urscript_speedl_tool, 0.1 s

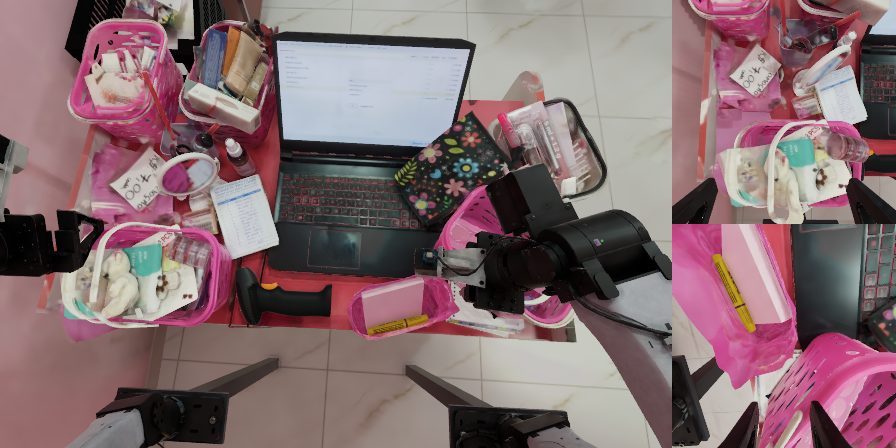R 190 563 71, -18 98 -1, 15 3 99, 38. L -360 429 123, 1 88 47, 100 1 -4, 95. Camera 735, -2 96 28, 100 2 0

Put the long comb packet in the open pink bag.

speedl(in_tool([-0.076, 0.067, -0.023, -0.12, -0.01, 0.46]), a=5) # right
rq_move(140) # right
speedl(in_tool([0.000, 0.000, 0.000, 0.00, 0.00, 0.00]), a=5) # left
rq_move(0) # left
